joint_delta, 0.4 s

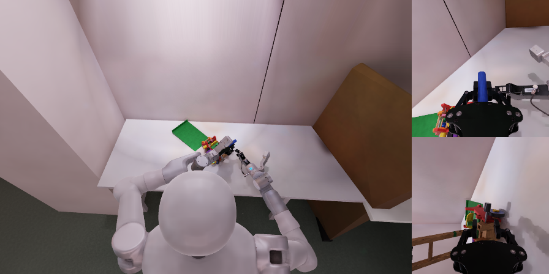R joints 15 38 -25 -97 118 8 -20, 582 -186 91, 86 41 -29, -15 -33 -93, 32. L joints -69 21 78 -95 -61 28 23, 555 -132 220, 72 -64 -27, -70 -66 -29, 16. Camera -122 -31 1109, 63 4 -78, 4 -100 -1

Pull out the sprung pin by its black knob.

R534470497553533522496499 L507496509510511490502485
